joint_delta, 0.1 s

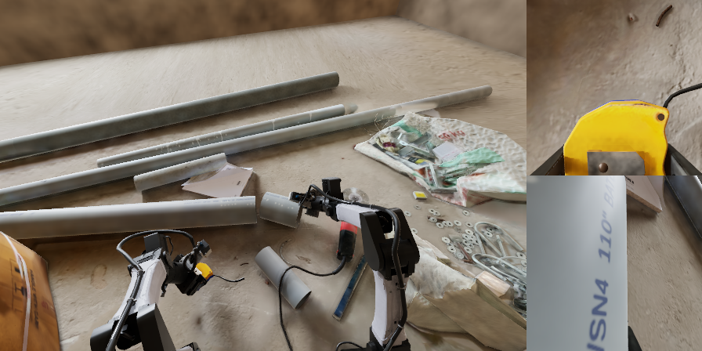R joints 5 122 77 3 -30 -64, 529 -115 77, 59 56 -57, 80 -30 52, 12. L joints 20 80 46 -47 24 64, 256 270 78, 28 -33 -90, -72 -69 3, 70. Camera -65 41 861, 70 -1 -72, -6 -100 -4

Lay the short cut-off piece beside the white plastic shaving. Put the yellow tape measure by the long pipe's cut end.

R499432443524564551488 L467460550472473392459
